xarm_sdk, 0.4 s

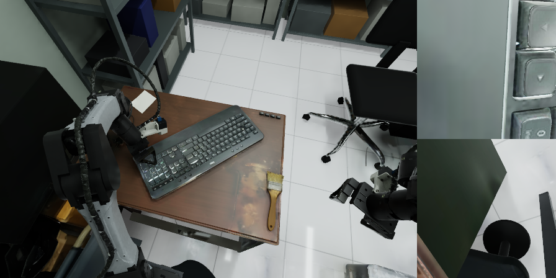R 296 -259 133, 11 16 -98, -41 -89 -19, 93. L 348 348 30, -8 -37 -92, -62 -70 34, 93. Camera 88 64 705, 48 13 -87, 26 -97 0
right.set_servo_cartesian([296.0, -258.8, 132.7, -169.0, -2.2, -25.2])
right.set_gripper_position(850)
left.set_servo_cartesian([347.8, 348.5, 29.8, 159.9, -10.2, -37.8])
left.set_gripper_position(847)

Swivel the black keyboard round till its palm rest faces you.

right.set_servo_cartesian([295.9, -258.7, 132.7, -168.8, -2.2, -25.1])
left.set_servo_cartesian([355.4, 356.3, 24.3, 157.2, -7.5, -38.4])
left.set_gripper_position(842)
